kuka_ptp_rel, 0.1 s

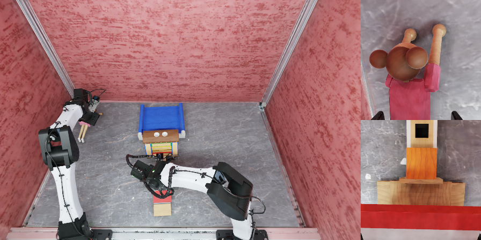R joints 64 109 76 -48 17 59, 210 17 53, 34 1 -94, 7 -100 1, 95. L joints 11 137 118 -42 -8 30, 565 435 60, 44 23 -87, -22 -91 -35, 61. Camera -126 -62 893, 64 0 -77, 0 -100 0

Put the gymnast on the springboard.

R: PTP_REL {A1 0.02, A2 0.08, A3 0.12, A4 -0.14, A5 0.04, A6 0.01}
R: GRIP(96.0)
L: PTP_REL {A1 0.06, A2 0.46, A3 0.28, A4 0.36, A5 0.03, A6 0.05}
L: GRIP(61.6)
